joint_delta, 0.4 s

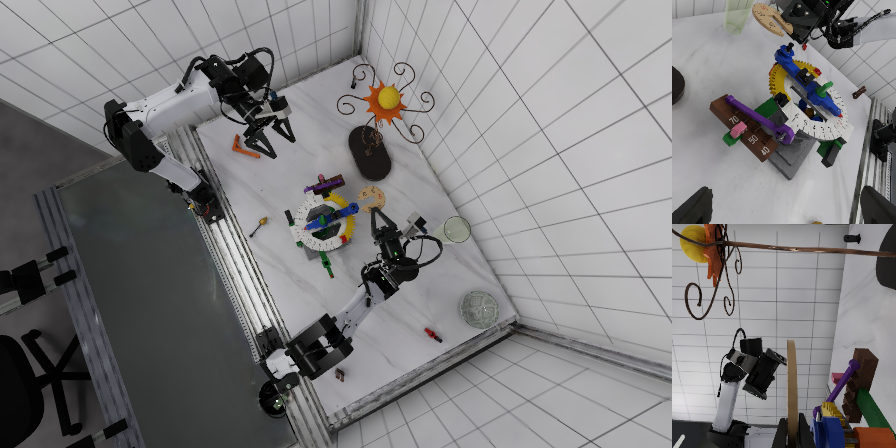R joints 12 124 81 48 -72 93, 471 -46 209, 11 99 1, 2 1 -100, 5. L joints 16 89 77 -72 65 51, 318 232 245, 28 -86 -42, -74 -48 47, 90. Camera 297 -149 976, 8 16 -98, 89 -45 0

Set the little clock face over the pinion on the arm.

R494537502508500503495 L500500500500500500499
